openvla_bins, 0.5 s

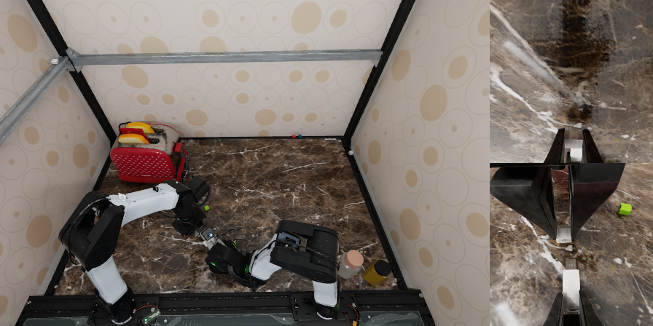R -120 298 866, -57 -8 82, 72 -53 45, 16. L -182 249 888, 7 68 73, 70 -56 45, 16. Camera 867, 0 -65 -76

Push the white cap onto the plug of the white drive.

128 128 128 129 128 128 27 129 130 129 128 128 128 27
